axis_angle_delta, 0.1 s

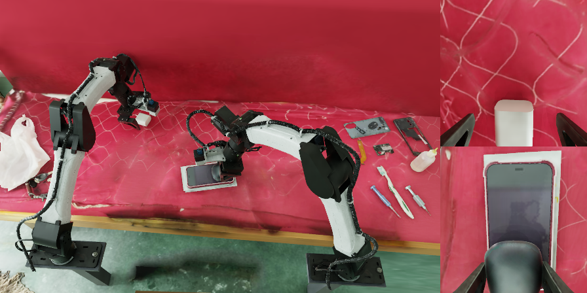R 275 -38 50, -10 32 -94, 98 20 -3, 60. L 494 263 31, -3 -35 -94, -95 31 -8, 90. Camera -225 -58 935, 56 3 -83, 5 -100 0

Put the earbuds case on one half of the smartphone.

right position: 0.3 -0.3 -0.3; rotation: 0.09 -0.69 -0.71 2.1; gripper: 7.9
left position: 0.4 0.2 -1.6; rotation: 0.04 -0.98 -0.20 0.8; gripper: 9.0
